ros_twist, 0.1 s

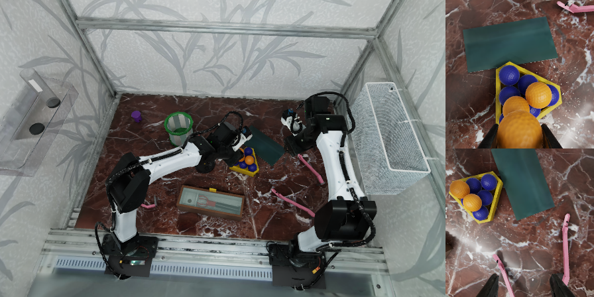R 334 -267 220, 29 16 -94, 50 -87 0, 45. L 349 -78 129, 41 -50 -77, -76 -65 1, 38. Camera -139 -43 972, 51 3 -86, 6 -100 0

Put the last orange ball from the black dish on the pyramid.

right_twist: {linear: {x: 0.000, y: 0.000, z: 0.000}, angular: {x: 0.00, y: 0.00, z: 0.00}}
right_gripper: {position: 0.045}
left_twist: {linear: {x: 0.084, y: -0.110, z: -0.016}, angular: {x: 0.08, y: 0.08, z: 0.13}}
left_gripper: {position: 0.032}
